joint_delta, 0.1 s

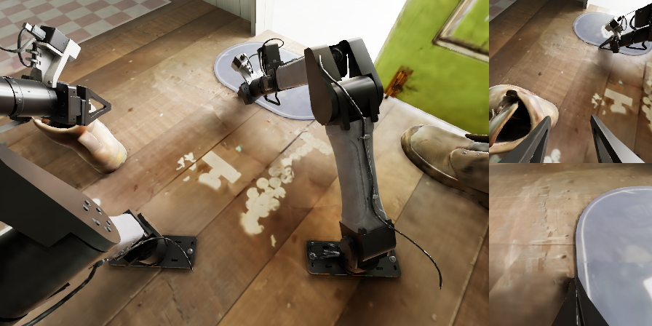R joints 21 137 96 -3 -25 -19, 538 50 13, 46 62 -63, 77 -63 -6, 0. L joints 46 67 70 -68 39 53, 244 333 238, 67 -20 -71, -28 -96 1, 58. Camera -81 -4 546, 52 5 -85, 4 -100 -3

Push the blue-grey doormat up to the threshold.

R474517526476525483500
